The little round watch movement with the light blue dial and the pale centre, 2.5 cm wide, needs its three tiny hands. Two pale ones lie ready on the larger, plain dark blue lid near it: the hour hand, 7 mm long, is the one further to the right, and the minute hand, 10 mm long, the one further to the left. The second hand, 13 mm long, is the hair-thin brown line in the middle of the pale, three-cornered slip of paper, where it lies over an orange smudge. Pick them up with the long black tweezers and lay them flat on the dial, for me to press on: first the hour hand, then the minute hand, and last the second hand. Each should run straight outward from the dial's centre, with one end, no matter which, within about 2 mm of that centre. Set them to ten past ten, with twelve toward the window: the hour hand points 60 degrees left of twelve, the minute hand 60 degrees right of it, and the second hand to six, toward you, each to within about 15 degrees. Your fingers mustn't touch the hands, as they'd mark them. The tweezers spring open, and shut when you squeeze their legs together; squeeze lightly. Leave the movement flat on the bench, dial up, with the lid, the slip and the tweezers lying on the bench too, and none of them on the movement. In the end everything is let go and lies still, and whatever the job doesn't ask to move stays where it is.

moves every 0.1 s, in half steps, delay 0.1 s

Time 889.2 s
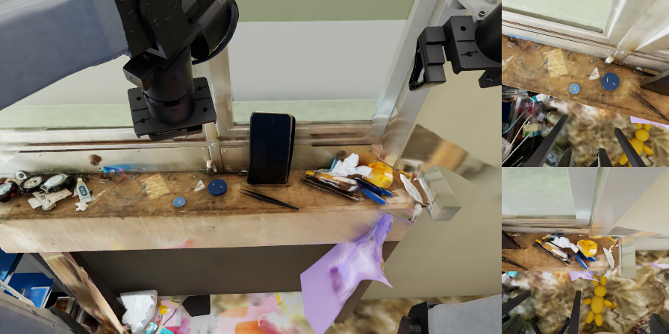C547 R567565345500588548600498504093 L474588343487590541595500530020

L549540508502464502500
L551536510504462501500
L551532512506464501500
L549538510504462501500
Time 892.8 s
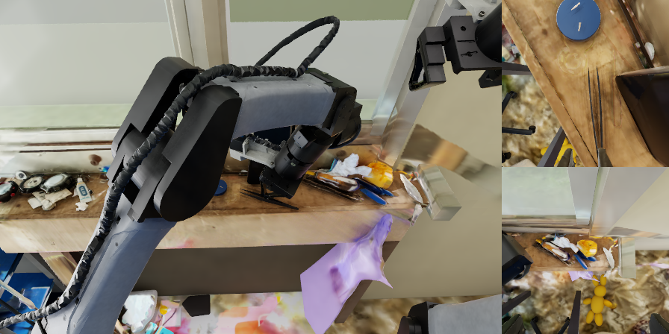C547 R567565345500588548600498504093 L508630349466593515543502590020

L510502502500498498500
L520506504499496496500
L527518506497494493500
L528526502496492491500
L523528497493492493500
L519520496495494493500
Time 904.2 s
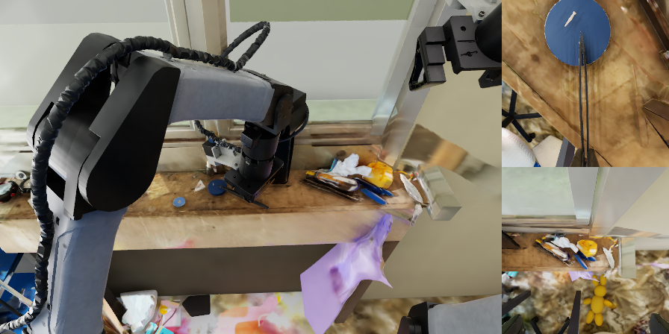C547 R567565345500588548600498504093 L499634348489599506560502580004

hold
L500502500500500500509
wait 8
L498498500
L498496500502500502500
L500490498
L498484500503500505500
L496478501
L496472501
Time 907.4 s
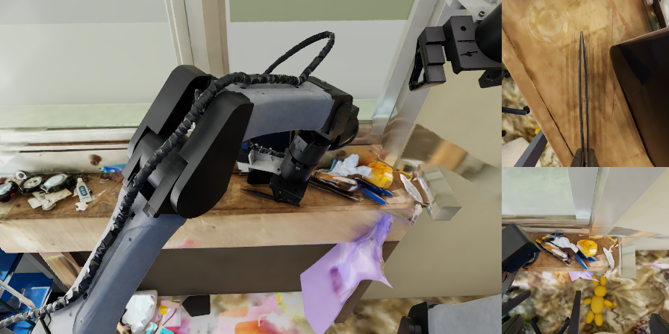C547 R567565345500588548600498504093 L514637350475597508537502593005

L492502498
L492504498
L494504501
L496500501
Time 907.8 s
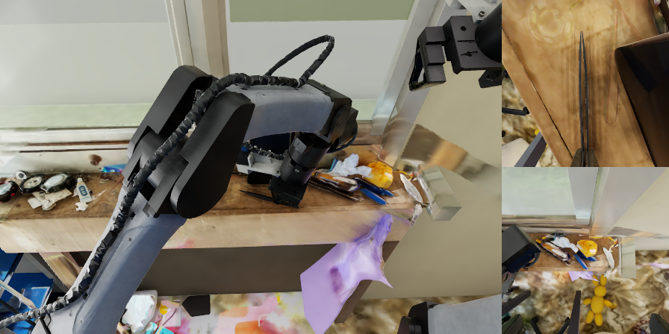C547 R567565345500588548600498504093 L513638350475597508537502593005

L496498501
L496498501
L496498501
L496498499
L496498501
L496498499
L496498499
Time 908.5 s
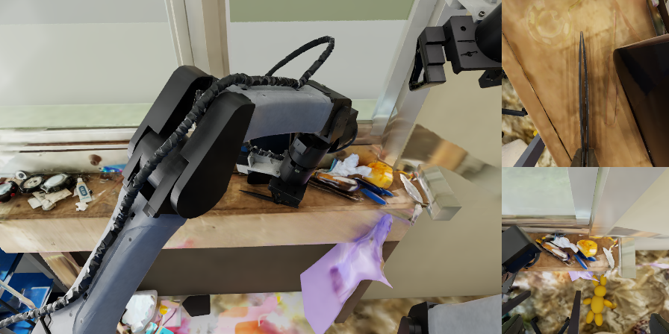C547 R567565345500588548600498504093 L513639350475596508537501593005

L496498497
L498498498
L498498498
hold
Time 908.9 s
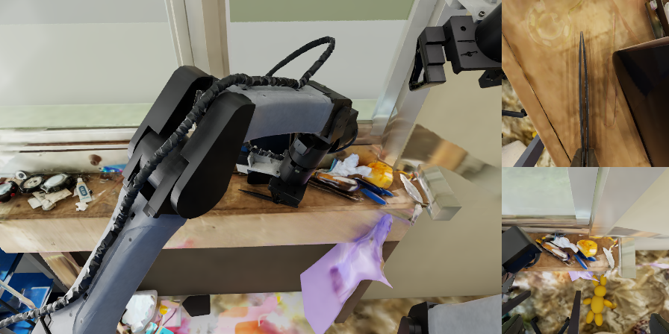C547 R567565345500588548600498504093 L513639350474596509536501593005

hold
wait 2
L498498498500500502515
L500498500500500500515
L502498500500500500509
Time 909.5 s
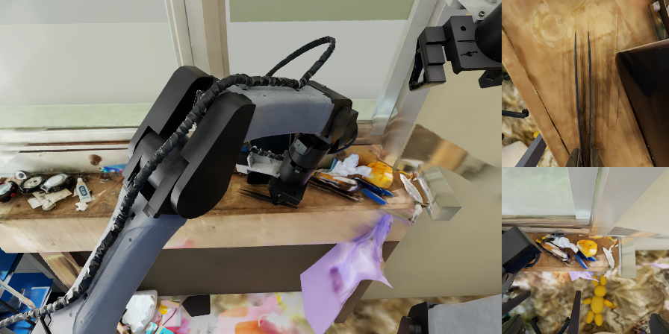C547 R567565345500588548600498504093 L513638350473596509536502593015

hold
hold
L504498503
L504498503
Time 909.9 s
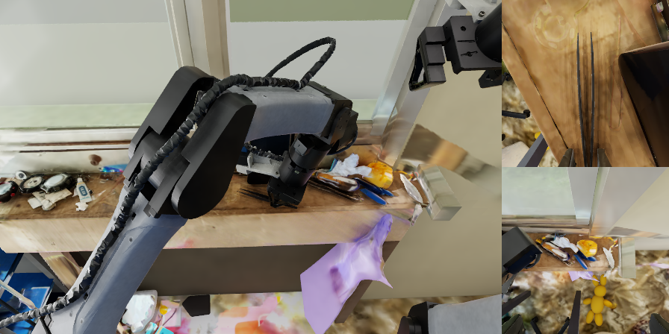C547 R567565345500588548600498504093 L513639350473596508537502593019

L504498503
hold
hold
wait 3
L500500500500500500489
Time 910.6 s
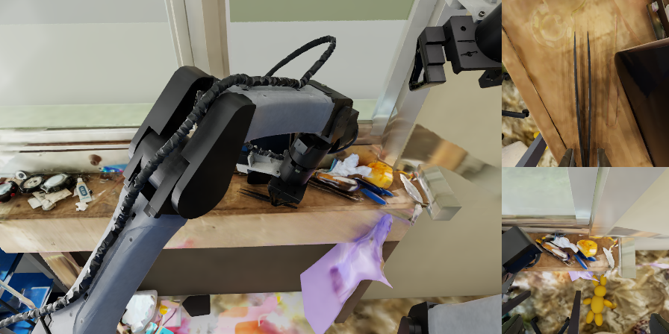C547 R567565345500588548600498504093 L513638350473596509537502593019

L500500500500500500489
L500500500500500500494
hold
hold
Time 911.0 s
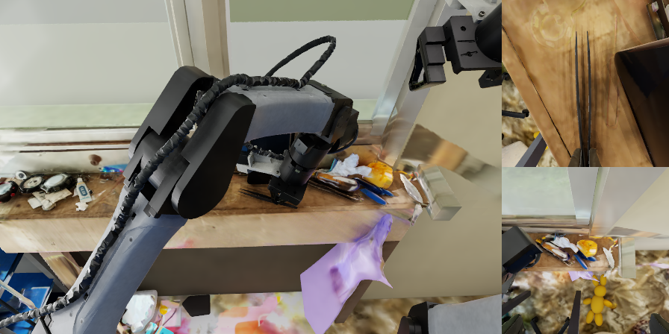C547 R567565345500588548600498504093 L513638350473596509537502593007

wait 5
L500496500
L500494500
L500484500
L498478500
L498472498
L496470497
L496472497
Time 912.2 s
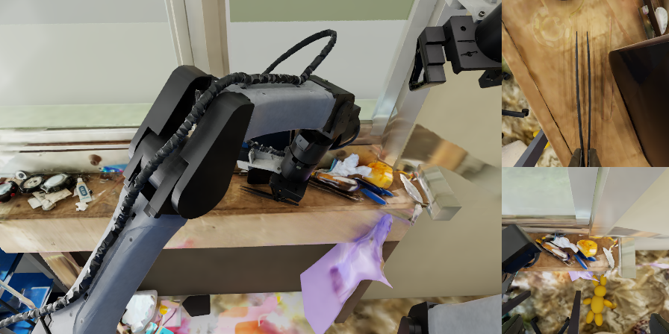C547 R567565345500588548600498504093 L513636351474596509537501593007

L495476495
L487476493496506497500
L479476494495510493500
L461470490493520486500
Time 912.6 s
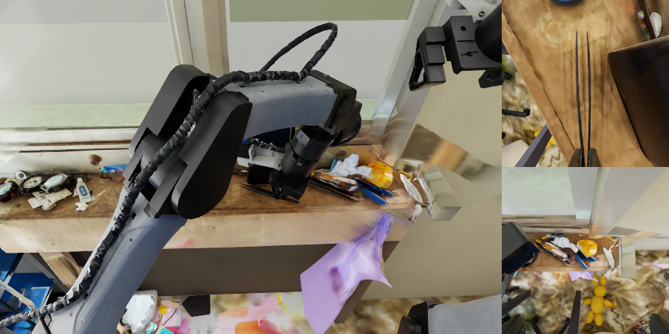C547 R567565345500588548600498504093 L513635350473596508537503593007

L455460489492528478500
L453452499494532470500
L464454507494532468500
L478466506495528473500
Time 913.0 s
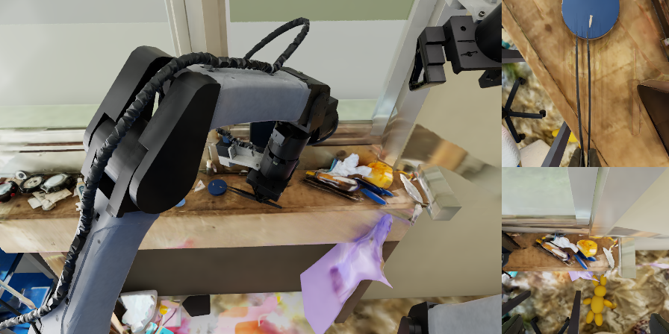C547 R567565345500588548600498504093 L504632347478597504547507588007

L487478503497526475500
L488482498496524479500
L492480498498518481500
L499484504501512484500
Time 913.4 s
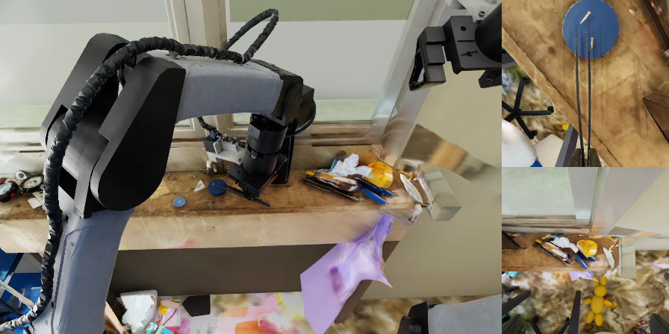C547 R567565345500588548600498504093 L499630347485599502557507582007

L505490505503508484500
L506494501502506488500
L505494503504504489500
L505494505504502489500
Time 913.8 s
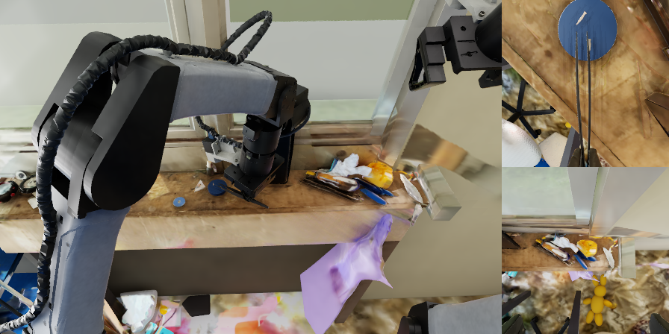C547 R567565345500588548600498504093 L499631347487599502560506580007

L505496503504502489500
L505496505504500491500
L505492505504500491500
L503490505504500491500
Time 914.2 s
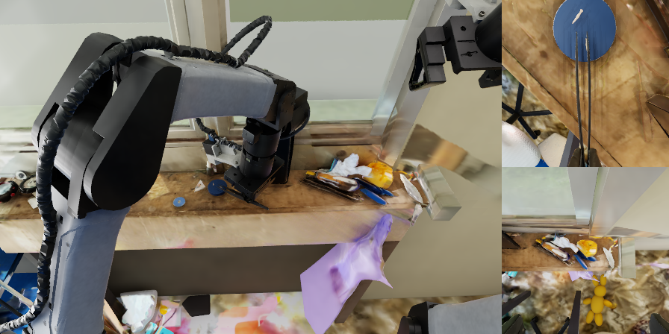C547 R567565345500588548600498504093 L499633347488599502560505580007

L504490503502500490500
L502488502502500490500
L502488502502500492500
L502488502502500492500
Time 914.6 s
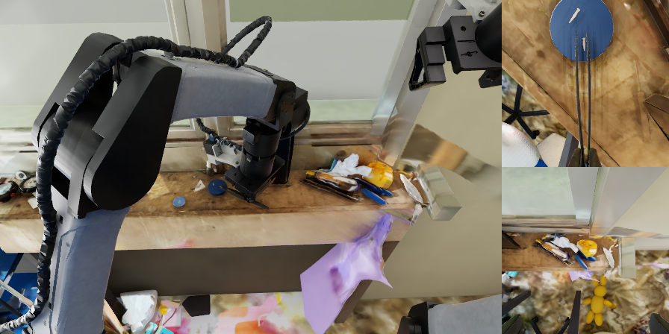C547 R567565345500588548600498504093 L499633347489599503560505580007

L502488502504500493500
L502488500503500495500
L504490501
L504494503
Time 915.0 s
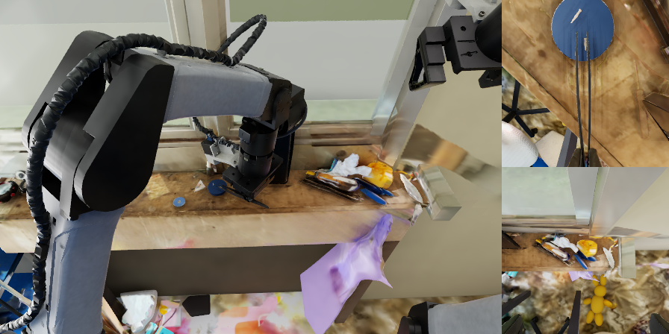C547 R567565345500588548600498504093 L499632347491600503560503580007

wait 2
L500500502
L497500504500502500500
L495500503
L495500503
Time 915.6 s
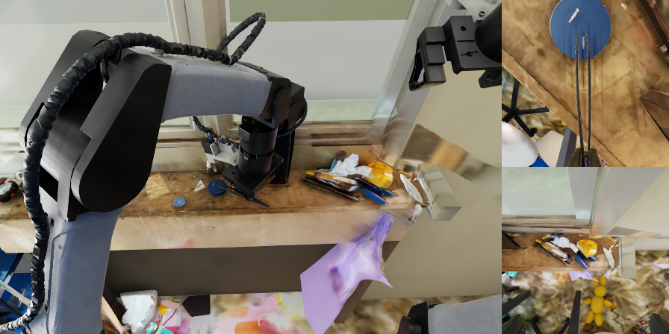C547 R567565345500588548600498504093 L499631347492600504560502580007

L495502503
L498506502
L498506500
L498506500
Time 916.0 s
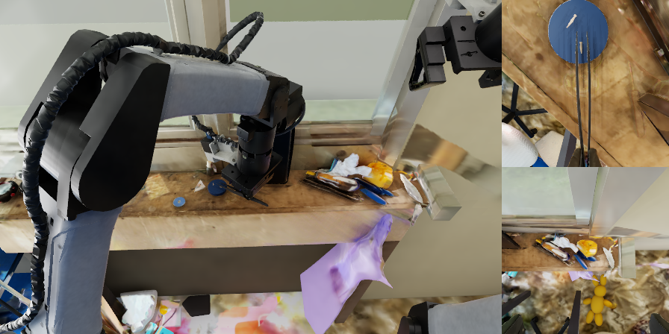C547 R567565345500588548600498504093 L499631348492600504561502579007

L496506497
L497506495
L497506495
L497506495
L496504497
L498504498
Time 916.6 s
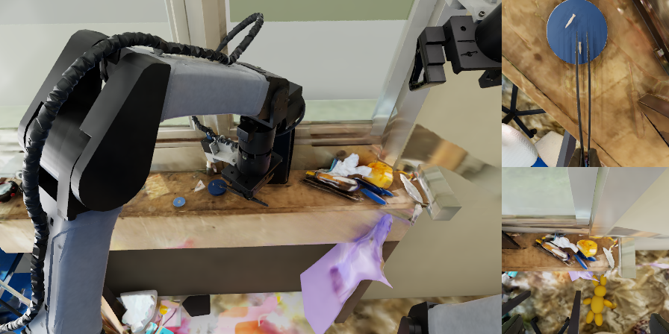C547 R567565345500588548600498504093 L499632348492600504561502579007

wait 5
L500504500
L500504500
L500506500
L500508500
L500510500
L500510500
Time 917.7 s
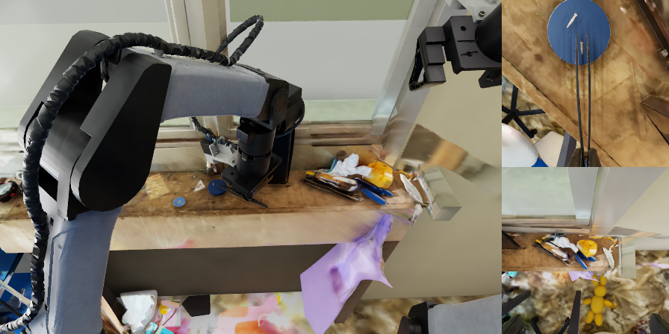C547 R567565345500588548600498504093 L499633348492600504561502579007

L500510500
L500510500
L500508500
L500506500
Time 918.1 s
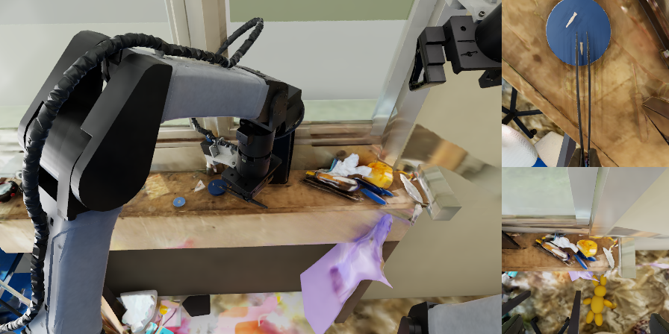C547 R567565345500588548600498504093 L499633348492600504561501579007

L500506500
L500506500
L500506500
L500506498
L500506498
L500506498
L500506498
L500504498
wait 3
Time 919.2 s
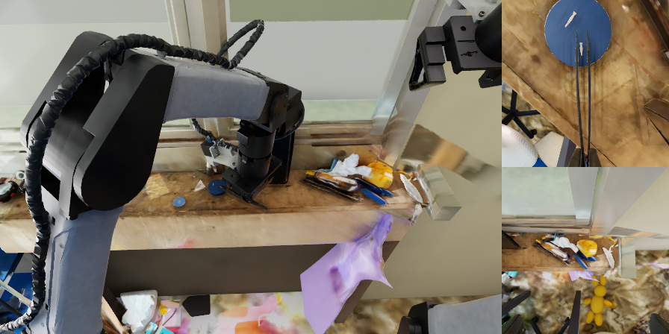C547 R567565345500588548600498504093 L499634348492600504561502579007

hold
L500502500
L500506500
L500506500
hold
L500502500500498500495
L500502500500498500495
L500500500500498500495
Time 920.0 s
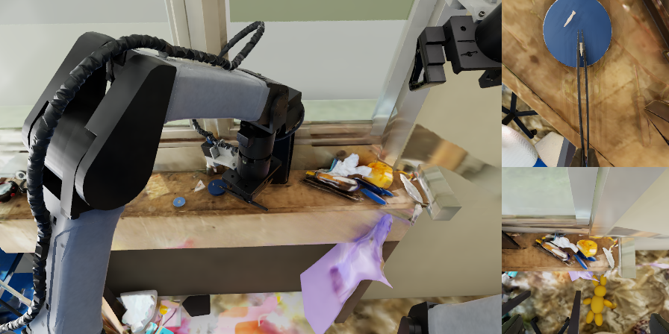C547 R567565345500588548600498504093 L499634348492600504561502579005

hold
hold
L500500500500500500509
hold
hold
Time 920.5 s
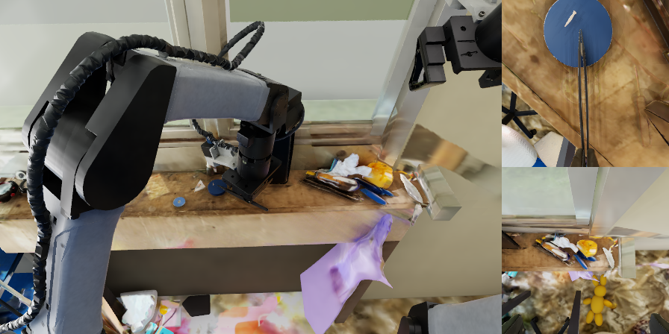C547 R567565345500588548600498504093 L499634348492600504561502580005

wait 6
L500498500
L500494500
L500490500502500502500
L500488500
L498486500504500503500
L496484501505498505500
L496484501505498505500
L495484503505500505500
L495484503505500505500
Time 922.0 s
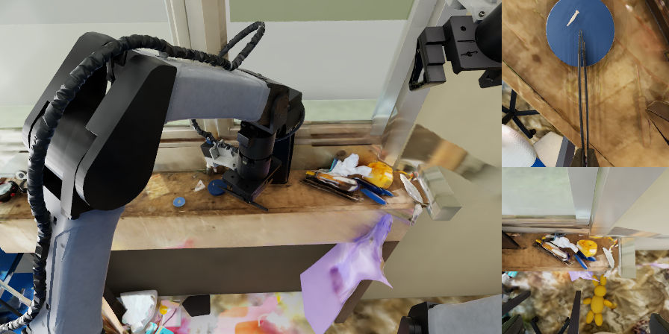C547 R567565345500588548600498504093 L499634348491600504560502580005

L495484505505500505500
L497484505
L501484506
L503486507
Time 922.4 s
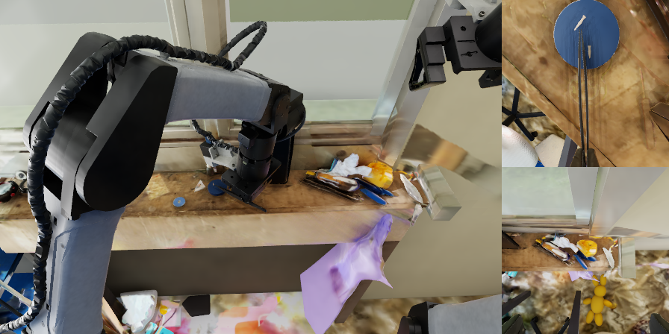C547 R567565345500588548600498504093 L498634347489599504560503580005

L503490505
L502492502
L502494500
L502494500
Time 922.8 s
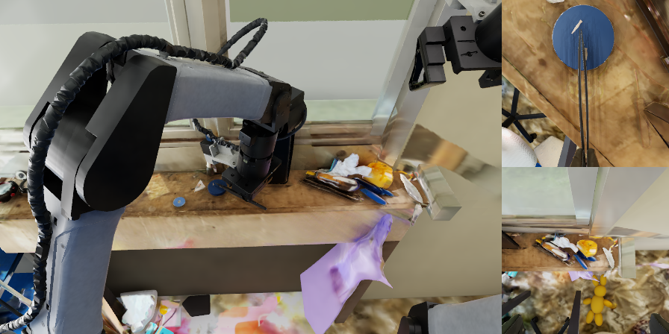C547 R567565345500588548600498504093 L498633348488599505560503580005

L502494500
L502494500
L502496500
hold
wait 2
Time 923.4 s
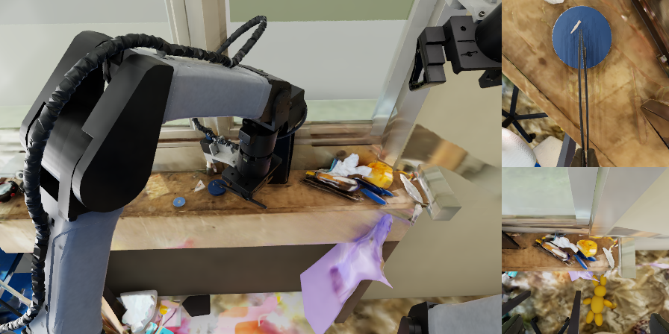C547 R567565345500588548600498504093 L498632348489599506560502580005

L500500500
L500498500
L500496500
L500492500
L502490500
L502488500
L500490500
L500492498
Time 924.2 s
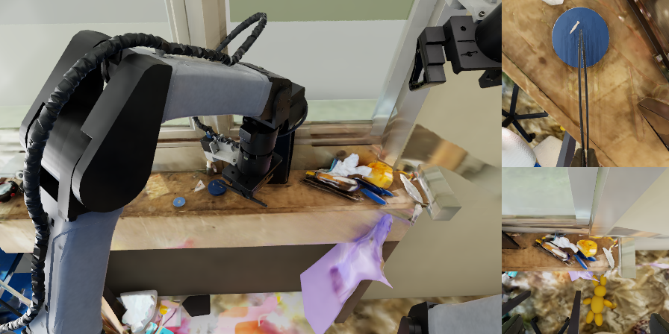C547 R567565345500588548600498504093 L498631348489599506560502580005

L513496498500494502500
L525498499501486504500
L545508501504476509500
L546526497503470515500
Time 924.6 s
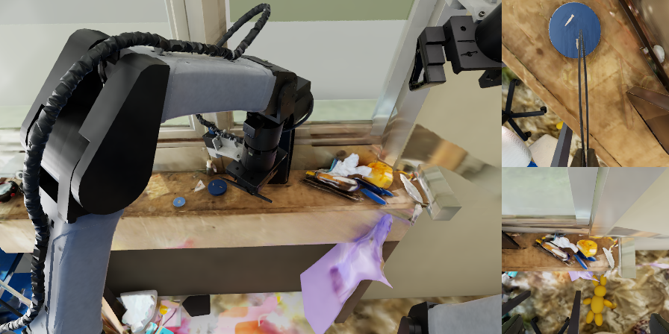C547 R567565345500588548600498504093 L502628349490599509557499582005

L536544493498468518500
L520550492496468520500
L507544495496472518500
L503540496499476516500
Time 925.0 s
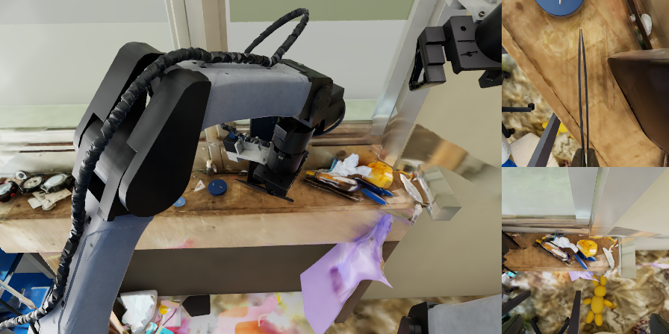C547 R567565345500588548600498504093 L511630349485598510547498588005

L495534495497484514500
L491538492495490513500
L489542494494494511500
L489542496494496511500
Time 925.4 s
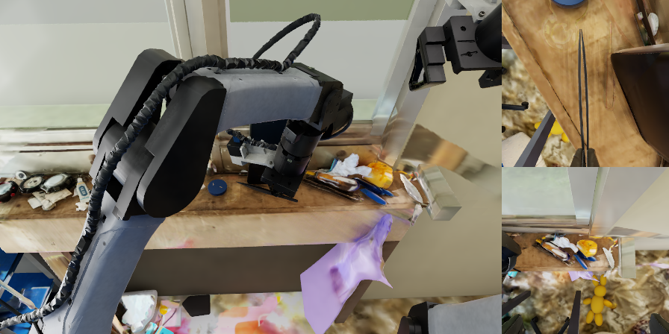C547 R567565345500588548600498504093 L512631349482598510540498592005

L489544496494498509500
L489546496494500509500
L491546496494500509500
L489550496494500509500
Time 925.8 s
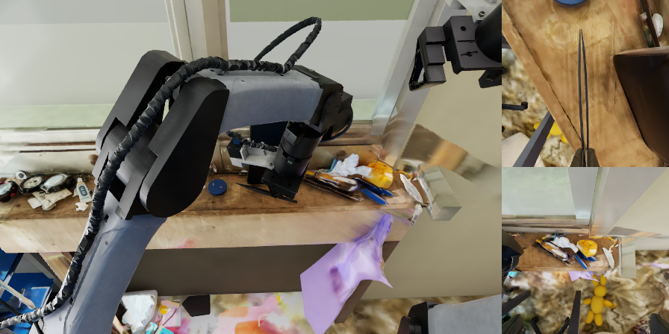C547 R567565345500588548600498504093 L512632349482598510539498592005

L487550493494500509500
L487546493494500509500
L487542493494500509500
L489540494494500509500
